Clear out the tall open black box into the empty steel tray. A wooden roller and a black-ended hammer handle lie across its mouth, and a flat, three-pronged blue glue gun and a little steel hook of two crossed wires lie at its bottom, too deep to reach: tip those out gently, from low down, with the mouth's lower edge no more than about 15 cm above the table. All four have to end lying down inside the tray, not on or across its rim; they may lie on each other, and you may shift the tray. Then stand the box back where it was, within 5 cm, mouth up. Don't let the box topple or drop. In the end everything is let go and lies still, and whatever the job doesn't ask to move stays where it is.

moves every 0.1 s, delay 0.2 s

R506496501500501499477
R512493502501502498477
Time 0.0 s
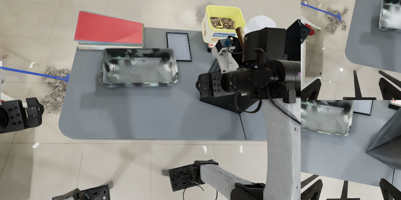C565 R559605315491588547598498521095 L424603285487587547598503521095

R528481509503505496488
R542469514506509495500
R558458523510513495500
R565456526512515495500
R573464529511517497500
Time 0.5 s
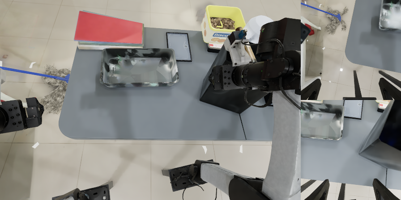C565 R574595322502583555600493506073 L424603285487587547598503521095

R576472530511517500500
R576486529509517503500
R575494529509516505500
R563503526507513506500
R552507523506511507500
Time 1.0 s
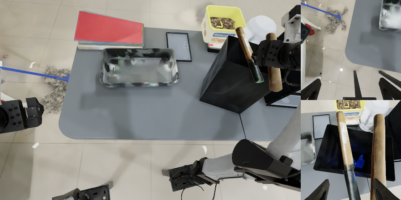C565 R608588334519577561597493478073 L424603285487587547598503521095

R533507516504507505500
R521505511503504504500
R509499506503501502500
R504495504503500501500
R501494503503500501500
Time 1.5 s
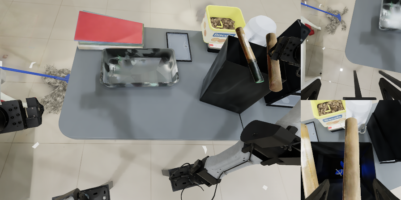C565 R620593338521578559595498469073 L424603285487587547598503521095

R501495503503500501500
R501497503
R501498503
R501498502
hold
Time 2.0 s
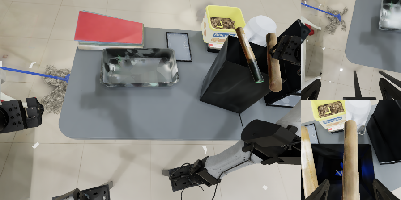C565 R620592339521577561595499469073 L424603285487587547598503521095

hold
hold
hold
R504497505503500498500
R507495509505501496500
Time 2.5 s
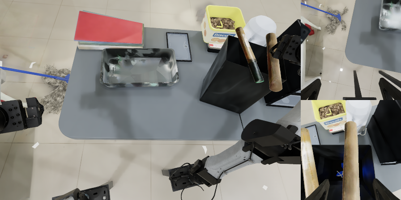C565 R620592339520577561595500469073 L424603285487587547598503521095

R509504511506501495500
R508514509505502496500
R503521505502501498500
R500516504502501498500
R497510500501500498500
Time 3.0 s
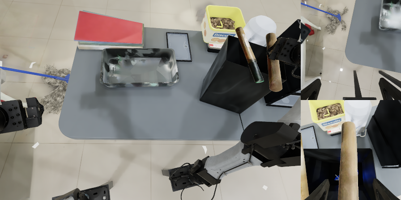C565 R623600343520576562595501468073 L424603285487587547598503521095

R494508496499500499500
R494501494500500498460
R494496494500500498460
R494496494500500498460
R495497494499500499466
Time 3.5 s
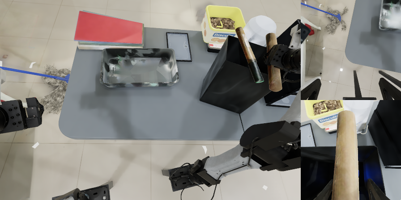C565 R623605343520576562595501468033 L424603285487587547598503521095

R495497494499500499469
R495497494499500498469
R495497494499500498469
R495492495
R496487498
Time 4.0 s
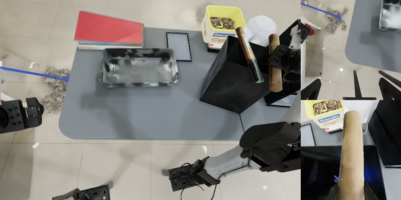C565 R623605342521577561595501467032 L424603285487587547598503521095

R498478500
R500469501
R502474504
R501488504
R500504502496500504490
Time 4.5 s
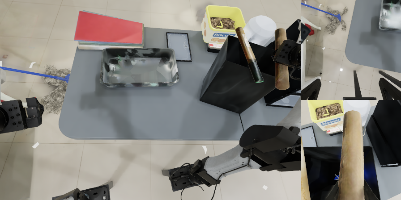C565 R622592341523573564594498467032 L424603285487587547598503521095

R500510502496499504490
R501510503497499503490
R502507505
R504505507
R504504508
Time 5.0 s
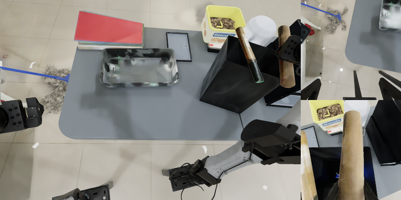C565 R621593340521576561594500467032 L424603285487587547598503521095

R503503507
R502501504
R500498502
R499497501
R500498500
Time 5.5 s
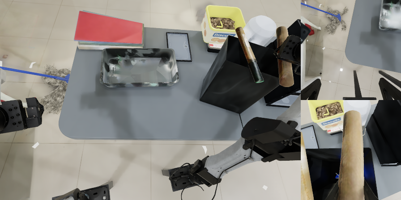C565 R622594342521577561595500467032 L424603285487587547598503521095

hold
hold
R494499500498496498490
R488499499496491496490
R475493504495483491490
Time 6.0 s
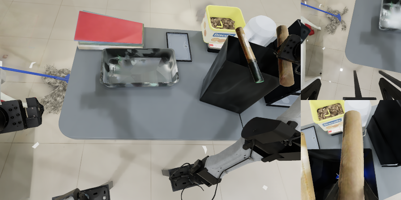C565 R622594342520576561595500468032 L424603285487587547598503521095

R462490510494476488490
R447487521496471484490
R439487527497469482490
R433496530497469482490
R432500532497470482490
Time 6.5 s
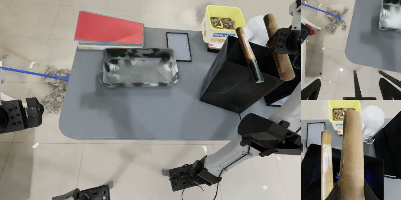C565 R605587348512574566599485498032 L424603285487587547598503521095

R430509533497471483490
R430512536499471483490
R429517536500470484490
R428520538502470485490
R428526540503468488490
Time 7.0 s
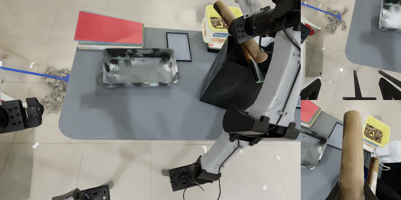C565 R572587361496573568585467540032 L424603285487587547598503521095

R425529542505467490490
R427535541507465493490
R427539539508463495490
R430544536509463498490
R432545536511463500490
